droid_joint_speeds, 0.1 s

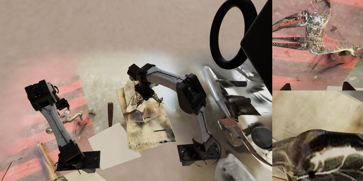R joints 41 120 97 -65 5 95, 322 -54 367, 8 -4 -100, -81 -58 -4, 49. L joints 28 153 102 -46 1 -4, 373 510 145, -11 -7 -99, 53 -85 0, 67. Camera -189 27 1196, 56 -3 -83, -7 -100 0

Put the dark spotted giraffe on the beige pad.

[0.02, 0.05, -0.13, 0.15, 0.00, 0.04, 0.89, 0.00, 0.00, 0.00, 0.00, 0.00, 0.00, 0.28]
